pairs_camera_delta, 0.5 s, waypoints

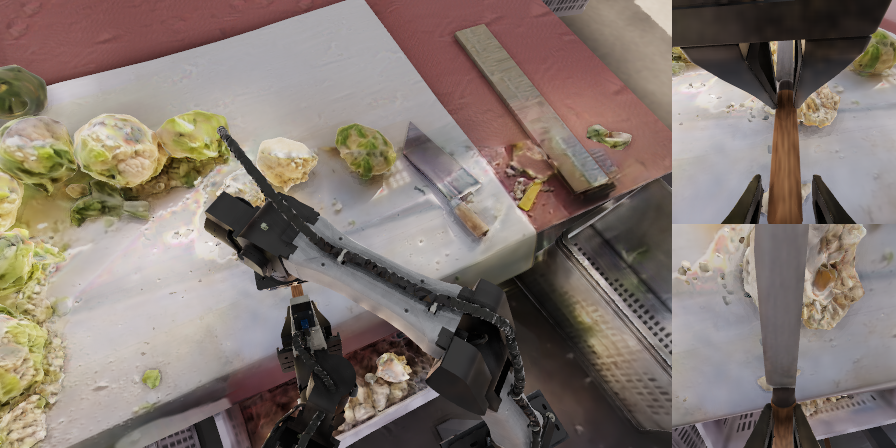R -76 82 655, 0 27 96, 97 -22 6, 16. L -60 152 656, -24 -67 71, 97 -20 14, 38. Camera 746, 1 -45 -89

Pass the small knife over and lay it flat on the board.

R: position x=+0 y=+0 z=+0 rotation rx=-0.1 ry=+0.0 rz=-0.1 grip=-7 | L: position x=-1 y=-6 z=-2 rotation rx=+1.0 ry=+0.3 rz=-0.2 grip=-26
